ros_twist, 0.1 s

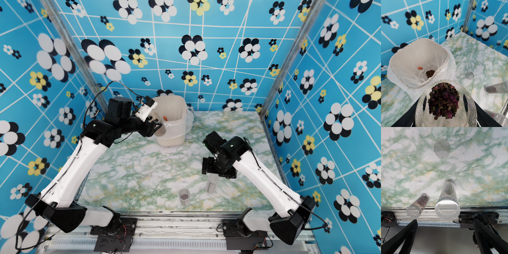R 181 -160 219, 8 9 -99, -9 -99 -10, 92. L 350 109 361, 62 -53 -58, -65 -76 -1, 62. Camera -103 -50 899, 62 0 -78, 1 -100 0

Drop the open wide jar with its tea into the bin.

right_twist: {linear: {x: 0.001, y: -0.002, z: 0.006}, angular: {x: 0.00, y: 0.00, z: 0.00}}
right_gripper: {position: 0.093}
left_twist: {linear: {x: 0.137, y: -0.030, z: 0.062}, angular: {x: -0.05, y: -0.10, z: 0.19}}
left_gripper: {position: 0.056}
